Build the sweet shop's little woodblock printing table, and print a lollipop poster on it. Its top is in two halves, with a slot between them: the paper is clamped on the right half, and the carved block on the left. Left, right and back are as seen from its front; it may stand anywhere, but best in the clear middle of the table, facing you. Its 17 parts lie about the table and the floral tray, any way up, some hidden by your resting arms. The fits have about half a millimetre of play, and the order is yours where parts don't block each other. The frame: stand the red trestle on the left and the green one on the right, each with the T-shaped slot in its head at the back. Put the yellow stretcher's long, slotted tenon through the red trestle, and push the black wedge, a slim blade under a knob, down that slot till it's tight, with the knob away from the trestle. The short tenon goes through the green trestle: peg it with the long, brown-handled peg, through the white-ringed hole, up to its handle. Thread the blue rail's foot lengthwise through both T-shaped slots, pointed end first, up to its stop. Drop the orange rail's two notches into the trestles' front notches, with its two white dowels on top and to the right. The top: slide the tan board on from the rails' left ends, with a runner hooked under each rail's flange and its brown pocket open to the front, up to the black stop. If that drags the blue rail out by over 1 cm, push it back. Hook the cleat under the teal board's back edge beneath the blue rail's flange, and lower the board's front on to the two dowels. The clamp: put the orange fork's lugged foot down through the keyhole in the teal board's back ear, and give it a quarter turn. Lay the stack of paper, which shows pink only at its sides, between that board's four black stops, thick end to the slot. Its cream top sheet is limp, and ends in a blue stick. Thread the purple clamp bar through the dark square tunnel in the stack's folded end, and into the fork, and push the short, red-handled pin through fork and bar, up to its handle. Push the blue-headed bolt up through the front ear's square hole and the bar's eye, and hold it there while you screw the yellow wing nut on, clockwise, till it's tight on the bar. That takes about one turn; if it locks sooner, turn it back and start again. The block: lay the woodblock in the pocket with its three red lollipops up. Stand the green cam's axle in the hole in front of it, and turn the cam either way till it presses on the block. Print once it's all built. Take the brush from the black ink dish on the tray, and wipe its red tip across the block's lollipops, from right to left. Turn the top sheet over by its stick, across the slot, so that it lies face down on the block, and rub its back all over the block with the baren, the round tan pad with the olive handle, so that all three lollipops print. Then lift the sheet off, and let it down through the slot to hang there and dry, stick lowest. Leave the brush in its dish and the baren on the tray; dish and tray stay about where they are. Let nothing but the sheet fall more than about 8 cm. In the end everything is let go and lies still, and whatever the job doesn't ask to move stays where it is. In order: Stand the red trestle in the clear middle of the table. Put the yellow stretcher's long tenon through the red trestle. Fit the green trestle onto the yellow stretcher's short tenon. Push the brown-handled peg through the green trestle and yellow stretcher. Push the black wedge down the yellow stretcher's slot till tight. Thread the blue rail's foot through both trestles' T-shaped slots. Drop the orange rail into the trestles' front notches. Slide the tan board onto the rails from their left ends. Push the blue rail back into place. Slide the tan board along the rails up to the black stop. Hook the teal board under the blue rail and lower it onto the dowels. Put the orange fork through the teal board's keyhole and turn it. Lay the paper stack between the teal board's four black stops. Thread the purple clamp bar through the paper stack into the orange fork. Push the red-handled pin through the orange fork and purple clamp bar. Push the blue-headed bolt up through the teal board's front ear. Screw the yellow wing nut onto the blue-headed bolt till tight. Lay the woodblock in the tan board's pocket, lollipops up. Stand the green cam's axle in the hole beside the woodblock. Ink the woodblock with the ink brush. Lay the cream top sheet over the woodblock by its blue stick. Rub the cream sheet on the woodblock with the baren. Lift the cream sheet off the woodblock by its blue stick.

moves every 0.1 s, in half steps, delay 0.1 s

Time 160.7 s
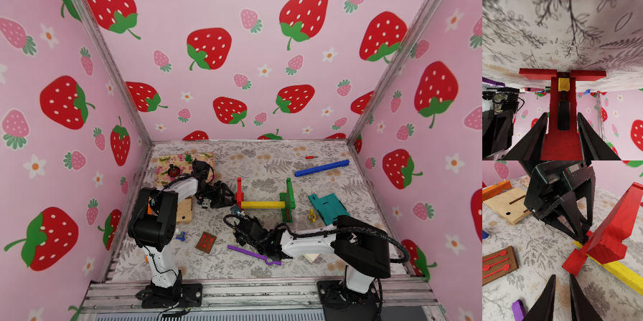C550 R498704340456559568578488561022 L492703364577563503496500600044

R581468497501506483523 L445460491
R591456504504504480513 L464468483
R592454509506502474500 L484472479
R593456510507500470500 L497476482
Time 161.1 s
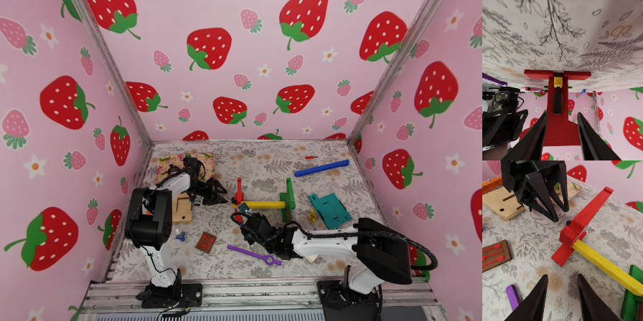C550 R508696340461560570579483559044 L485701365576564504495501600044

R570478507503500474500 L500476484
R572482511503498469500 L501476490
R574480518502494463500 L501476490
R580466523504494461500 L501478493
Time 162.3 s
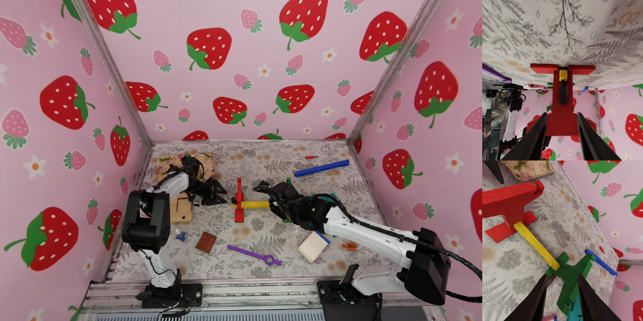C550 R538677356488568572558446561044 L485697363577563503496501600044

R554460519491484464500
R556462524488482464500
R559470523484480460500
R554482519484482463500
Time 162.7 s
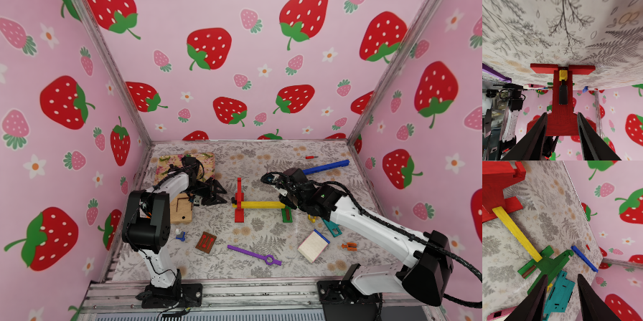C550 R547669362496571571546438564044 L485697363577563503496501600044

R556482521481480463500
R560484522478478461500
R553484521479482466500
R556486524479480466500
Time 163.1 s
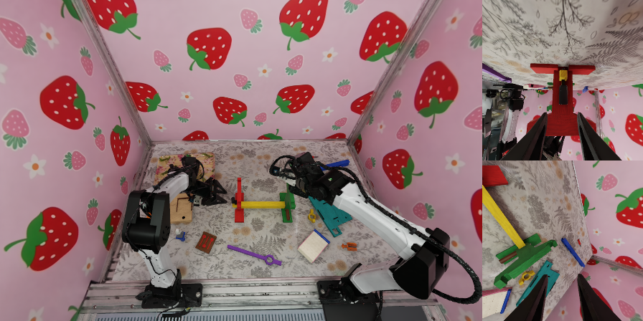C550 R557664369505574567532436570044 L485697363577563503496501600044

R559490523474476465500
R553494521476478469500
R559496526473478470500
R559502526470476470500
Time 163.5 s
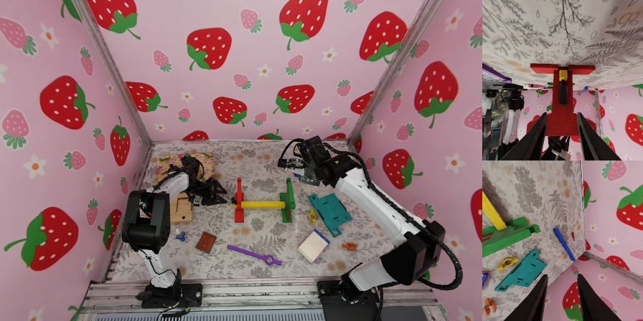C550 R566661375513578561517437576044 L485697363577563503496501600044

R555504528472478474500
R559512529471478476500
R559518529470476477500
R560522535468476479500
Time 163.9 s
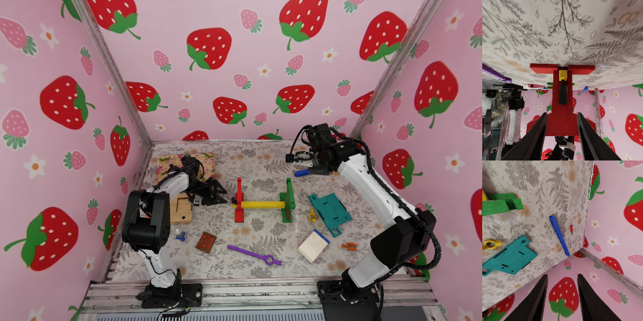C550 R576661383518582554504445583044 L485697363577563503496501600044

R560530537469476481500
R556540536469476484500
R554544535469476484500
R534534518475480489500
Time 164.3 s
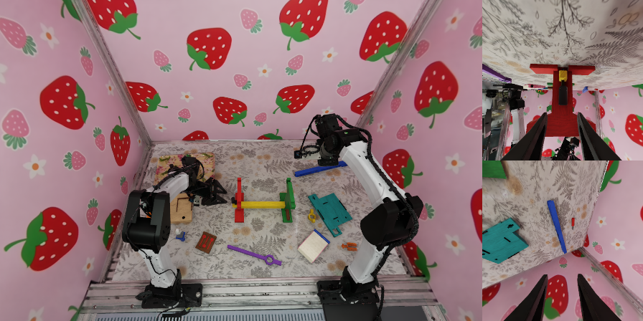C550 R587665392523586546494454589044 L485698363577563503496501600044

R531538519477482493500
R532544521477482496500
R540554533475484495500
R533548520480488496500
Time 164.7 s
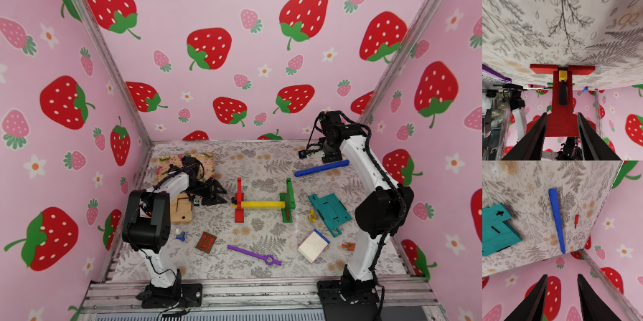C550 R593670399525588541486461591044 L485698363577563503496501600044

R528554516479488498500
R526556519482486500500
R531566531482486500500
R524556521484490500500
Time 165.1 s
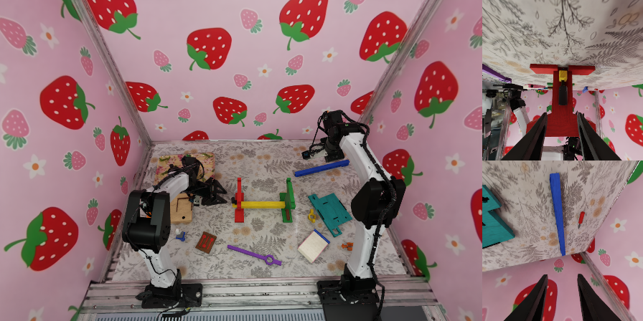C550 R599678404525590535482469593044 L485698363577563503496501600044

R522560521486490501500
R519558524489490501500
R521564531489490501500
R521558525489494501500
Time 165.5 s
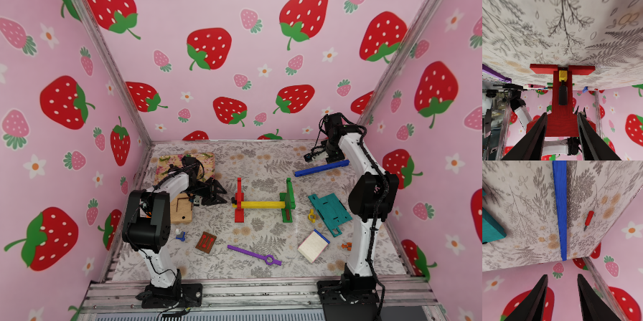C550 R603687408526591531478474594044 L485698363577563503496501600044

R516554519490494502500
R510544513492494504500
R507540511493494505500
R505540509493496505500
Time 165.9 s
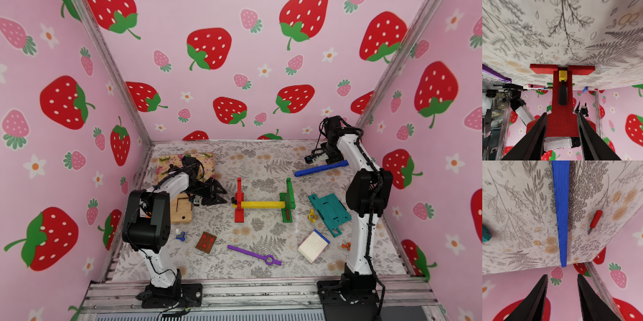C550 R606694411526592529477476594044 L485698363577563503496501600044

R505538507492496504500
R505532504492496504500
R503528503492496504500
R503528500493498505500
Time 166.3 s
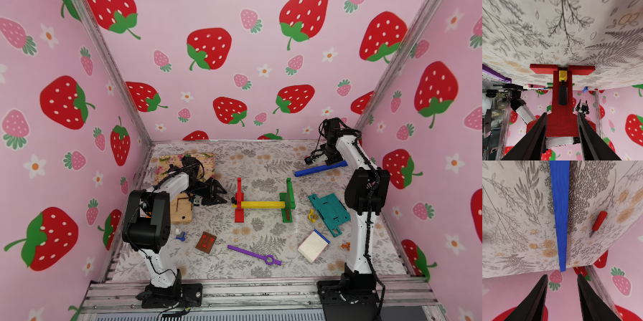C550 R607698413526592528476478595044 L485698363577563503496501600044

R503528500493498505500
R503530500492498504500
R501528498492498504500
R500522494492498504500
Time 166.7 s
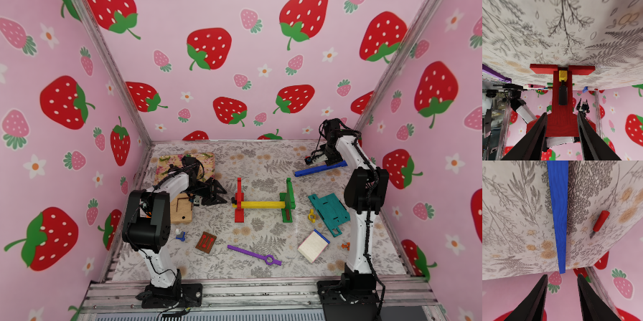C550 R607700414526592528476478595044 L485698363577563503496501600044

R499516492493498505500
R499512492495498503500
R499512492495498503500
R498512490492498504500
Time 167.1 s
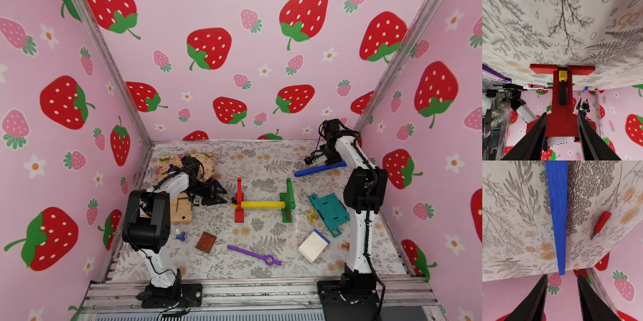C550 R608701415526592528476478595044 L485698363577563503496501600044

R499512489492498504500
R498512490493498502500
R499508492
R498506493
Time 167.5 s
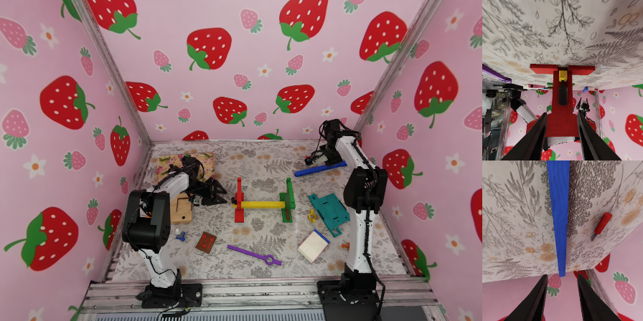C550 R608701414524593527476479595044 L485698363577563503496501600044

R500506494
R500504497
R500504497
hold
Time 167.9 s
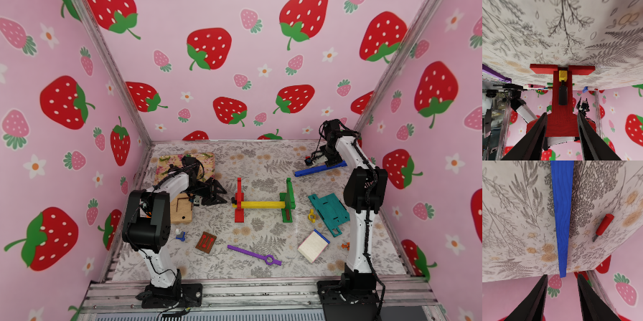C550 R607702414524593526475480595044 L485698363577563503496501600044

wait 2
R506522505
R509540511500500503500
R511548512
R511548515
